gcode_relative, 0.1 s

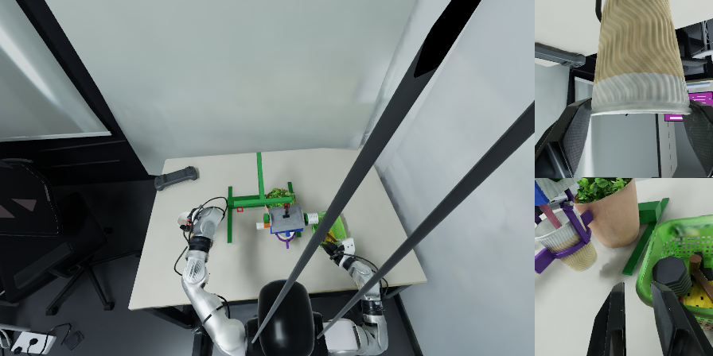R 317 -202 107, 81 50 -30, 43 -86 -28, 18. L 402 323 210, 34 69 -64, -89 45 1, 66. Camera -59 41 1023, 62 -3 -78, -6 -100 -1

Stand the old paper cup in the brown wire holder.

T1 G91 G1 X0.0 Y0.0 Z0.0 A0.0 B0.0 C0.0 S18.9
T2 G91 G1 X0.2 Y-0.7 Z-11.0 A0.0 B0.0 C0.0 S64.0
